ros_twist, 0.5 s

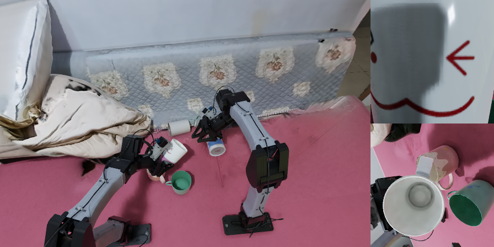R 302 -73 260, -14 76 -63, -14 -65 -75, 35. L 250 56 186, 26 -75 -61, -87 -46 20, 66. Camera -103 -8 952, 57 -3 -82, -9 -100 -3

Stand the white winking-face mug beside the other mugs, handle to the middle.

right_twist: {linear: {x: 0.000, y: 0.000, z: 0.000}, angular: {x: 0.00, y: 0.00, z: 0.00}}
right_gripper: {position: 0.036}
left_twist: {linear: {x: 0.000, y: 0.000, z: 0.001}, angular: {x: -0.01, y: 0.00, z: 0.00}}
left_gripper: {position: 0.025}
